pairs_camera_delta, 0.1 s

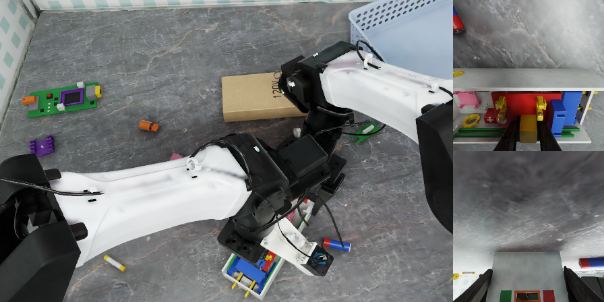R 115 76 723, -21 81 55, 84 44 -32, 72. L 47 139 676, 9 47 88, -54 76 -36, 24. Camera 713, -9 -47 -88

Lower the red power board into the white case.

R: position x=+0 y=+2 z=+3 rotation rx=+0.7 ry=+0.6 rz=-0.2 grip=-10 | L: position x=+2 y=+2 z=+4 rotation rx=+0.2 ry=+0.1 rz=-0.2 grip=-7
